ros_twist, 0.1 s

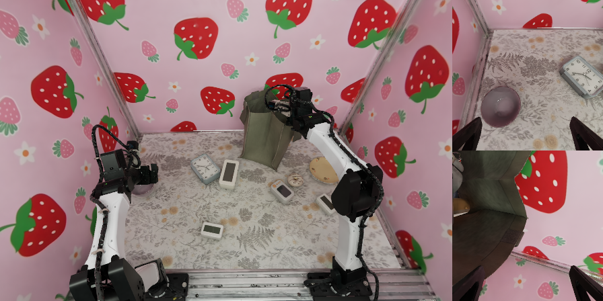R 584 -230 318, 88 -29 -38, 36 -13 92, 95. L 339 377 229, 76 0 -65, 0 -100 0, 95. Camera -135 56 886, 65 2 -76, 0 -100 -2

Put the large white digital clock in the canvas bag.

right_twist: {linear: {x: -0.024, y: 0.021, z: 0.008}, angular: {x: 0.71, y: 0.14, z: -0.01}}
right_gripper: {position: 0.095}
left_twist: {linear: {x: 0.000, y: 0.000, z: 0.000}, angular: {x: 0.00, y: 0.00, z: 0.00}}
left_gripper: {position: 0.095}
